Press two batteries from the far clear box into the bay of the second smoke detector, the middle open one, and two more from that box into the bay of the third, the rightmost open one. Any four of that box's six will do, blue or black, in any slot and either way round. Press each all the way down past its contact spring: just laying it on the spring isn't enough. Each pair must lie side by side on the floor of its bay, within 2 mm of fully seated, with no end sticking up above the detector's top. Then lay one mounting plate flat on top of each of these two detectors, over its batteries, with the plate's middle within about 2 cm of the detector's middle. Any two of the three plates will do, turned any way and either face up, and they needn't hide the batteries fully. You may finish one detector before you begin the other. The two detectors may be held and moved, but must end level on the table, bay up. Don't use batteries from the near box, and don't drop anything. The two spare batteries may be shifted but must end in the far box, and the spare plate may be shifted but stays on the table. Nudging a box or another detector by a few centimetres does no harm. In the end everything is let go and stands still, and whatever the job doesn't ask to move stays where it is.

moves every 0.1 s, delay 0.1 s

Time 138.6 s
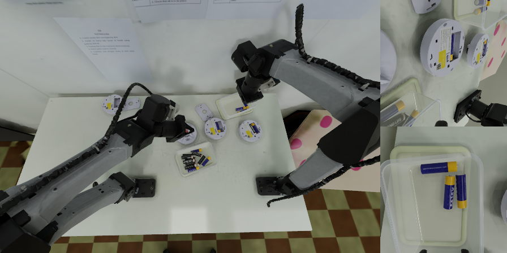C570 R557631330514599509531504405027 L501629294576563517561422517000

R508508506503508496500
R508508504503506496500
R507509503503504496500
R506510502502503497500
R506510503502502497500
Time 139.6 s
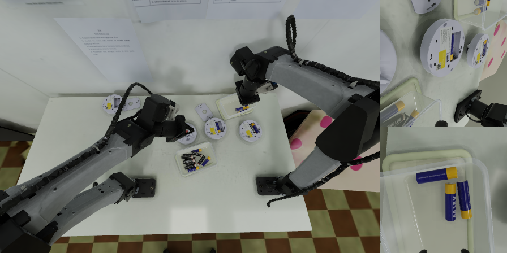C570 R558636331515598509525505403027 L502629294576563517561422517000

R505500502502502497500
R505500502502502497500
R505501502502502497500
R505501502502502497500
R505501502502502497500
R505501501501502496500
R506500501501502496500
R505500501501501497500
R504500500501501497500
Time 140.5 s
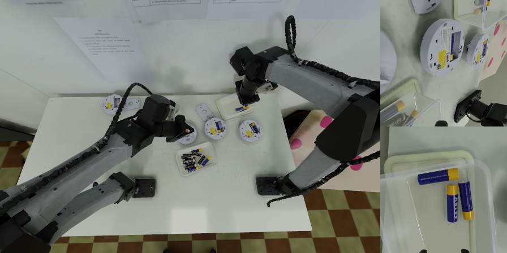C570 R558636331516598510524506403027 L502629294576563517561422517000

R504500500
R504500500
R504500500
R504500500
R504500500
R503500500
R502500500
hold
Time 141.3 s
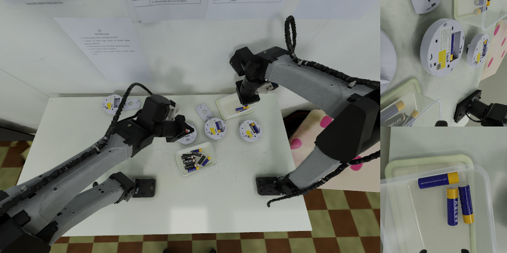C570 R559636331518598510523506403027 L502629294576563517561422517000

hold
hold
R502509500500499500500
R503518501500498500500
R503524502
R501522505
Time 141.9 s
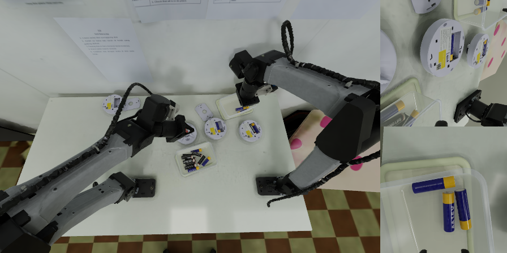C570 R560640330519598509523505403027 L502629294576563517561422517000

R499518507502498501500
R498512507502498501500
R498510506
R499509505
R500510503
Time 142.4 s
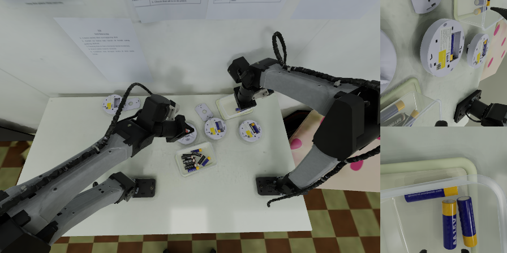C570 R560646331519598510523505403027 L502629294576563517561422517000

R500509503
R500509503
R500509503
R500508503
R500506503
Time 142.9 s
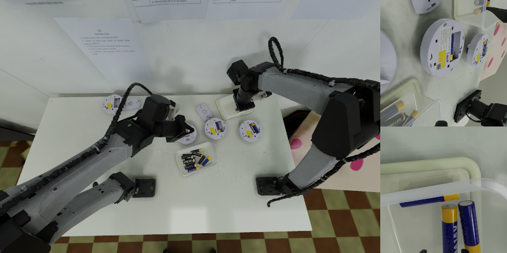C570 R560649331519598510523506403027 L502629294576563517561422517000

R500503503
R500501502
R500501502
hold
hold
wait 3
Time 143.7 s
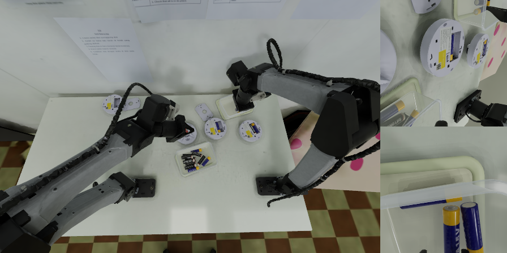C570 R560650331519598511524506403027 L502629294576563517561422517000

hold
hold
hold
hold
hold
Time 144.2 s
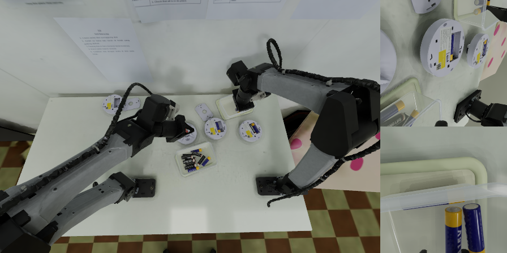C570 R560651332518598511525506403027 L502629294576563517561422517000

R500504500
R500508500
R500508500
R501509499
R500508500
R500508500
R500509500
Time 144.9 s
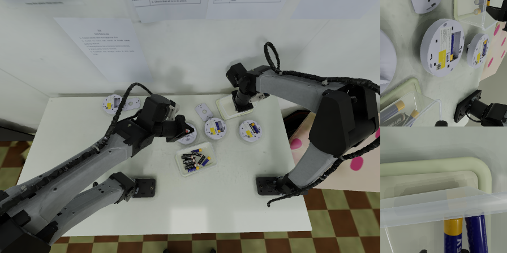C570 R560653332519598511525506403027 L502629294576563517561422517000

R500509499
R500508499
R500506499
R500506499
R501506498
R501506498
R501506498
R501506498
R501506498
R501506498
R501506498499500500473
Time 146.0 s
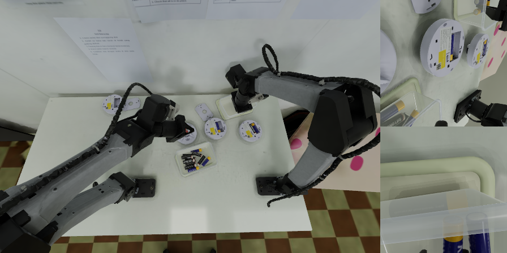C570 R560655332519598511525506403027 L502629294576563517561422517000

R501506498499500500473
R500506500500500501488
R500505500500500501488
R500505500500500501488
R500505500
R500505500
R500505500
R500505500
R500505500
R500505500
R500505500
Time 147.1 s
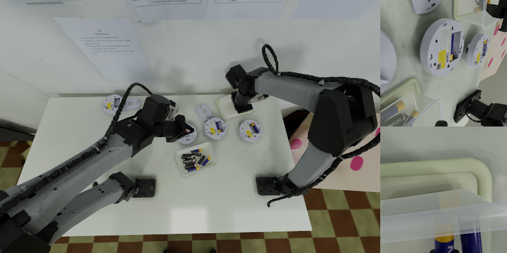C570 R560655331519598510526505403013 L502629294576563517561422517000

R500505500
R500496500 L508505505
R500486501 L517510510
R499475501 L527515516
R499463503 L533515522
R498451503 L533511524503498498500
R498443501 L530509522504498497500
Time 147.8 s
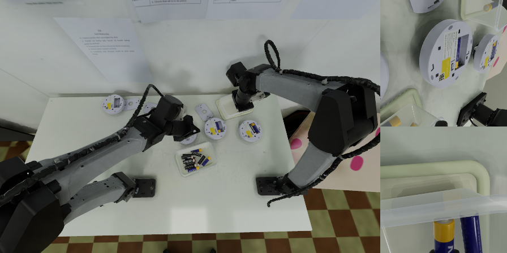C570 R561652332519598509525504403013 L509636296575565513563424518000

R499439499 L526508520504497497500
R497439493501494502490 L525511517503497498500
R495442487500488502490 L526515515503498498500
R490455479498481502490 L522515512503498498500
R485466475497477503490 L516514511503498499500
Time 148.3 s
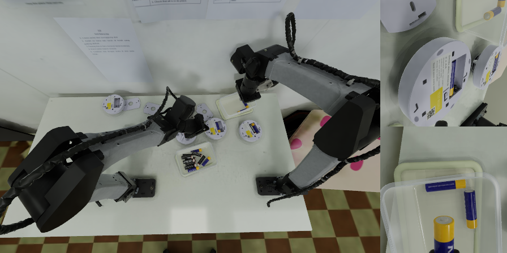C570 R560635333518598511530505405013 L519643300575564514562424517000

R479477474497474504490 L511509510503497498500
R477484473497472505490 L509508509502498498500
R479489473497472505490 L503510505500498501500
R479491476497472506490 L497515500498498504500
R477490480498472507490 L493517497496497506500
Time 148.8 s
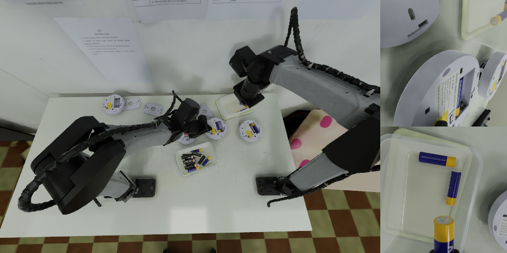C570 R556631325515598510557500418013 L522648302575564515562423517000

R476490482499472507490 L490521495495497507500
R476490482499472507490 L491521494495497507500
R477490481499472507490 L491520494495498507500
R477489482499472507490 L491520494495498507500
R477489481498472506490 L491520494495498507500
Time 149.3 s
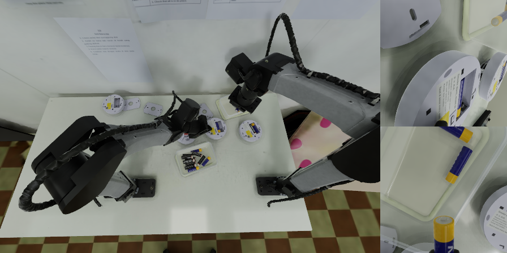C570 R551632319509599509580498441013 L522648302575564515562423517000

R477490481498471506490 L491520494495498507500
R478490480498471506490 L491520494495498507500
R479491479498472506490 L491520494495498507500
R478491479498472506490 L491520494495498507500
R477493479498472506490 L491520494495498507500
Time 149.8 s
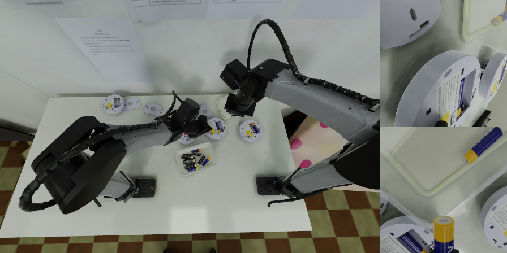C570 R545633314506600506595496470013 L522648302575564515562423517000

R477495478498472505490 L491520494495498506500
R478499479498472505490 L491520494495498506500
R478503480498472505490 L490520494495498507500
R482500485499480506490 L490520493494498507500
R485502489499483506490 L490520493494498507500
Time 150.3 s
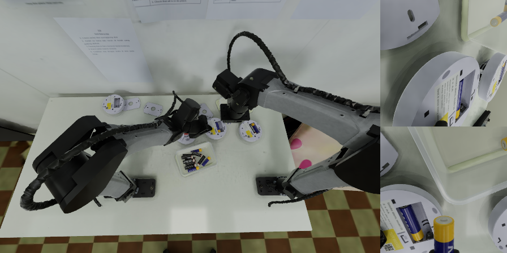C570 R540636307505600502600495503013 L522648302575564516562423517000

R487504493499486506490 L490520493494498507500
R487506493499486505490 L490520493495498507500
R487506493499488505490 L490520493495498507500
R487504493499490505490 L490520493495498507500
R488505494499493505490 L489520493494498507500
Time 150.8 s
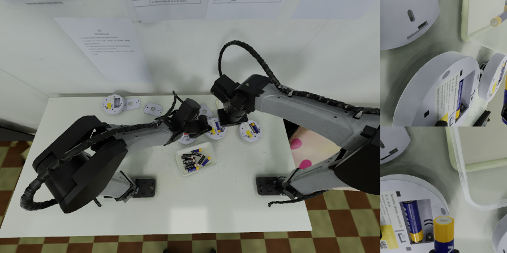C570 R539639306504600502598495518013 L522648302575564516562423517000

R489506495499495505490 L489520493494498507500
R490507495499497504490 L489520493494498507500
R490508495499498504490 L490520493494498507500
R490505495499498504490 L490520493494498507500
R490503495498498504490 L489520493495498507500
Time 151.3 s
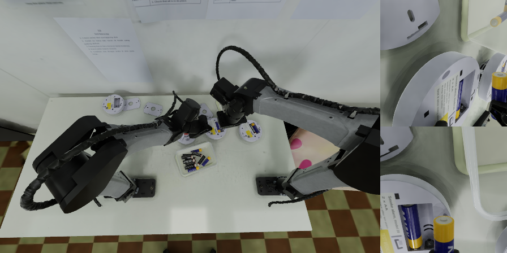C570 R539642305504600502598496521013 L522648302575564516562423517000

R489500495499498504490 L489520493495498507500
R490499495499498504490 L489520493495498507500
R490498495499499504490 L489520493495498507500
R491499494498499504490 L489520493494498507500
R491499494498499504490 L489520493495498507500
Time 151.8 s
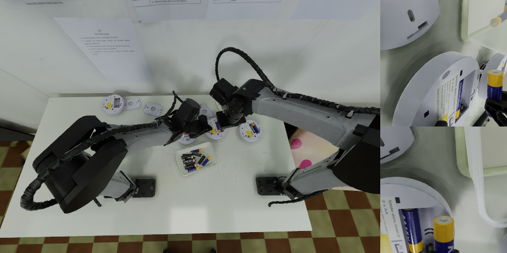C570 R538643306504600502598496522013 L522648302575564516562423517000

R491499494498499504490 L489520493495498507500
R491498494498499504490 L489520493494498507500
R491498494499499504490 L489520493495498507500
R492498495499499503490 L489520493495498507500
R493498496499499503490 L489520493495498507500
R494498496 L490520493495498507500
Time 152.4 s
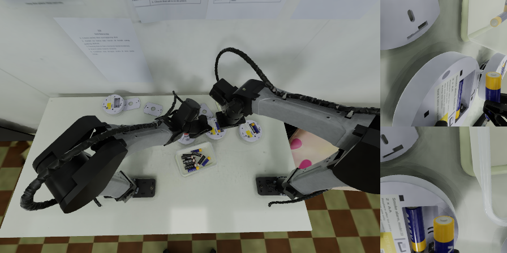C570 R538643305503600502598497522013 L522648302575564516562423517000

R494498496 L489520493495498507500
R494498496 L489520493495498507500
R494498496 L489520493494498507500
R494498497 L489520493494498507500
R495498497 L489520493495498507500
R496498498 L489520493495498507500
R497498499 L489520493494498507500
R498498499 L489520493494498507500
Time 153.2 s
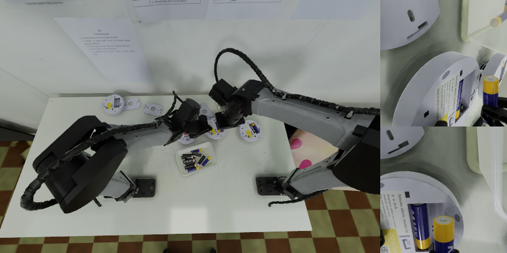C570 R537643304501600500597499523013 L522648302575564516562423517000

R498498499 L489520493494498507500
R498498499 L489520493495498507500
R498498499 L490520493495498507500
R498498499 L489520493494498507500
R498498499 L489520493495498507500
R497502499 L489520493495498507500
R496505499 L489520493494498507500
R496507499 L489520493494498507500
R496509500 L489520493494498507500
R497510501 L489520493495498507500
R498510502 L489520493495498507500
R499510502 L489520493494498507500
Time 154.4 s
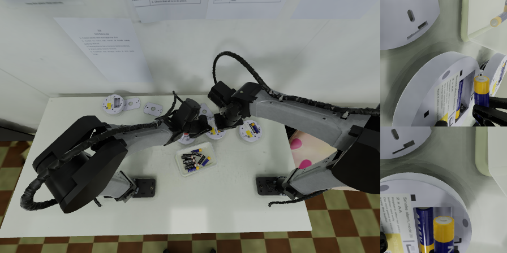C570 R536645304500600501597499524013 L522648302575564516562423517000

R499507501 L489520493494498507500
R499505501 L489520493495498507500
R500504500 L489520493495498507500
R500503500 L489520493494498507500
R500503500 L489520493494498507500
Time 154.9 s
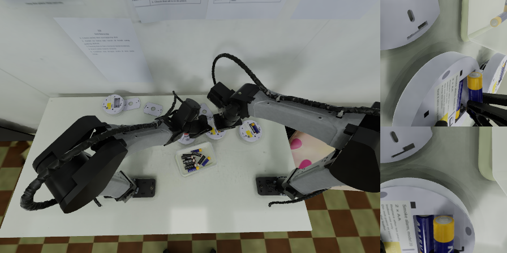C570 R535646304500600501597500524013 L522648302575564516562423517000

R500503500 L489520493494498507500
R500503500 L489520493494498507500
R500503500 L489520493495498507500
R500503500 L489520493495498507500
R500503500 L489520493495498507500
L489520493494498507500
L489520493495498507500
L489520493495498507500
L489520493494498507500
R500500500500500500514 L489520493494498507500
R501500500500500500507 L489520493494498507500
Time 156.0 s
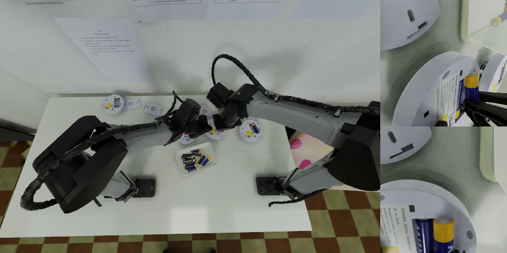C570 R535647304500600501597499523013 L522648302575564516562423517000

R501500500500500500505 L489520493495498507500
L489520493495498507500
L489520493494498507500
L489520493494498507500
L489520493495498507500
R501491500 L489520493495498507500
R501482500 L489520493494498507500
R500478500502500502500 L489520493494498507500
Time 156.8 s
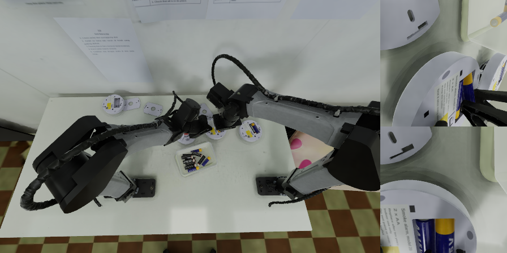C570 R535647304501600500597499523020 L522648302575564516562423517000

R498475502504500505500 L489520493495498507500
R498474503506501508500 L489520493495498507500
R498473503507501510500 L489520493494498507500
R499480502505500508480 L489520493494498507500
R499486502504500505480 L489520493494498507500
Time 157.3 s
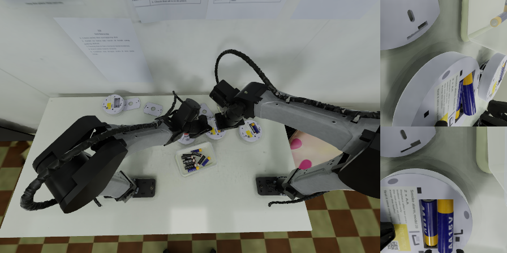C570 R535642303496600503597503523013 L522648302575564516562423517000

R499491504503500503494 L489520493495498507500
R500492504502501503500 L489520493495498507500
R500491504502500503500 L489520493495498507500
R500492504502500502500 L489520493494498507500
R500495504503500502500 L489520493494498507500
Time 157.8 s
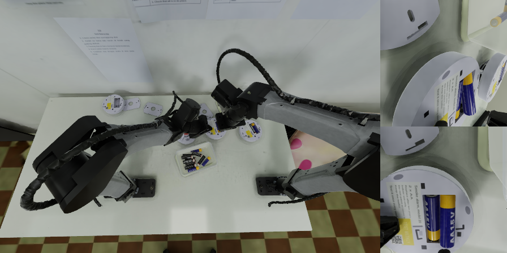C570 R535641303494600503597505523000 L522648302575564516562423517000

R500498504503500502500 L489520493495498507500
R500500504503500502500 L489520493494498507500
R499498505503500502500 L489520493494498507500
R499498505503500502500 L489520493495498507500
R499499505503500502500 L489520493495498507500
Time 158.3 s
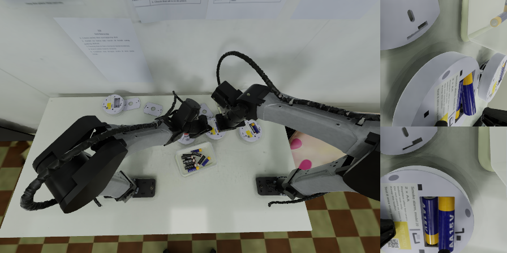C570 R535642303494600503597505523000 L522648302575564516562423517000

R500499504 L489520493495498507500
R500497504 L489520493494498507500
R499495505 L489520493494498507500
R499495505 L489520493494498507500
R499495505 L489520493495498507500
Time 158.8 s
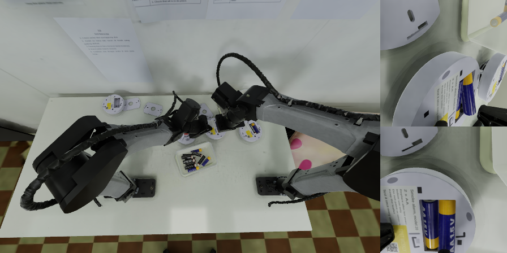C570 R535644303494600504597505523000 L522648302575564516562423517000

R500495504 L489519493495498507500
R500495504 L489520493495498507500
R500495504 L489520493494498507500
R500495504 L489520493495498507500
R500495504 L489520493495498507500
R500495504 L489520493495498507500
R500495504 L489520493495498507500
R500495503 L489520493494498507500
R500496503 L489520493494498507500
R499496502 L489520493495498507500
R499495502 L489520493495498507500
R499496502 L489520493494498507500
R500496502 L489520493494498507500
R500496502 L489520493495498507500
R500495502 L489520493495498507500
R500496502 L489520493495498507500
R500496502 L489520493495498507500
R499496502 L489520493494498507500
R500496502 L489520493495498507500
R500496502 L489520493495498507500
R500500503 L489520493495498507500
R499503505 L489520493495498507500
R500508504 L489520493495498507500
R500512503 L489520493494498507500
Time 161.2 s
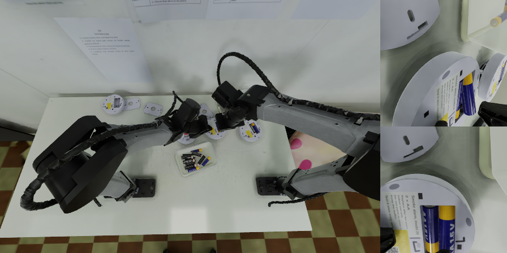C570 R535644304492600505597506523000 L522648302575564516562423517000

R503516498499500498500 L489520493495498507500
R504517496497500497500 L489520493495498507500
R506519493496500496500 L489520493494498507500
R508521491494500495500 L489520493494498507500
R509523489493500494500 L489520493495498507500
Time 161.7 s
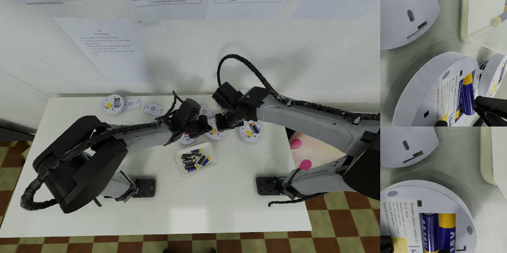C570 R535645305491599507597507523000 L522648302575564516562423517000

R509522489493500494500 L489520493495498507500
R510523488493500494500 L489520493494498507500
R511525486492500493500 L489520493494498507500
R512527485491500493500 L489520493494498507500
R512526485491500492500 L489520493494498507500
